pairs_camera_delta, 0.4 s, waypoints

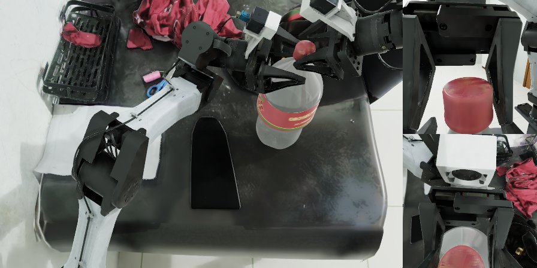R 176 -143 653, -75 7 66, 25 -89 38, 58. L 180 -123 678, 93 21 -30, -31 87 -38, 64. Camera 870, -7 -42 -91

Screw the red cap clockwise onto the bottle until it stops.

R: position x=-1 y=+3 z=-9 rotation rx=-0.7 ry=-2.3 rz=-0.6 grip=-1 | L: position x=+0 y=+0 z=+0 rotation rx=-0.1 ry=+0.0 rz=-0.1 grip=-2
